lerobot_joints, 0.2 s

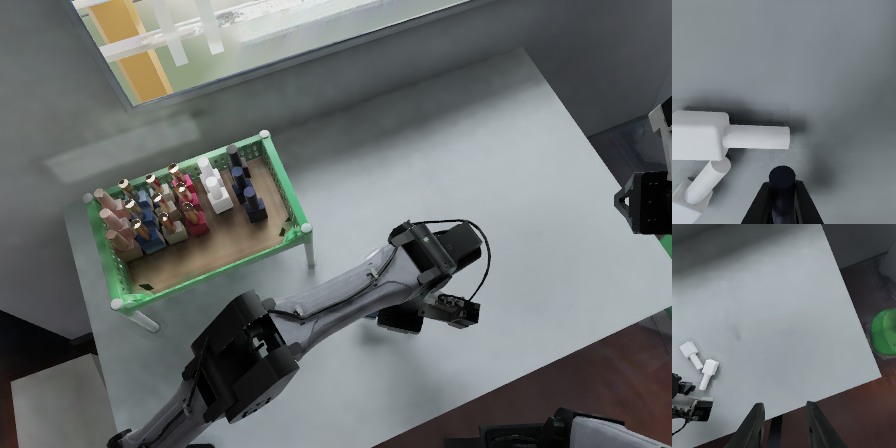R joints -13 78 100 -84 -6 -11, 283 -355 321, 48 1 -88, 0 -100 -2, 32. L joints -60 136 118 -73 4 45, 218 -88 46, -7 0 -100, -96 26 7, 17. Camera 31 23 878, 39 -2 -92, -5 -100 0
{"right_j1.pos": -13.5, "right_j2.pos": 77.5, "right_j3.pos": 100.0, "right_j4.pos": -83.8, "right_j5.pos": -6.4, "right_j6.pos": -11.2, "right_grip.pos": 34, "left_j1.pos": -60.3, "left_j2.pos": 135.9, "left_j3.pos": 117.7, "left_j4.pos": -72.9, "left_j5.pos": 4.2, "left_j6.pos": 44.8, "left_grip.pos": 18}

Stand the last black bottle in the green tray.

{"right_j1.pos": -13.5, "right_j2.pos": 77.5, "right_j3.pos": 100.0, "right_j4.pos": -83.8, "right_j5.pos": -6.4, "right_j6.pos": -11.2, "right_grip.pos": 35, "left_j1.pos": -59.2, "left_j2.pos": 119.0, "left_j3.pos": 104.8, "left_j4.pos": -67.5, "left_j5.pos": 0.3, "left_j6.pos": 37.6, "left_grip.pos": 1}
